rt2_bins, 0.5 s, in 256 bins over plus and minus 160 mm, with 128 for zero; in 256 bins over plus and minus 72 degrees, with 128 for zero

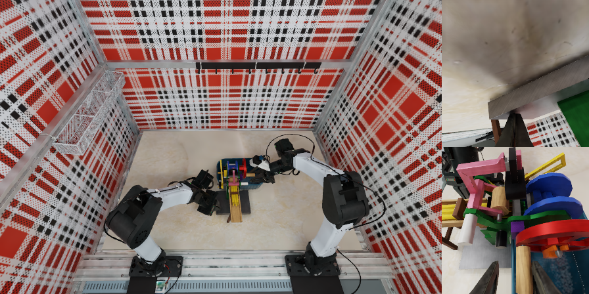R 331 -93 136, -3 82 -57, 100 2 -2, 34. L 225 63 35, -1 -52 -85, 88 -41 25, 0. Camera -125 52 895, 64 0 -77, -1 -100 0

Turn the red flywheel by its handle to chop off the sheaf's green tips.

0 127 129 127 128 128 128 159 134 120 138 122 125 128 255
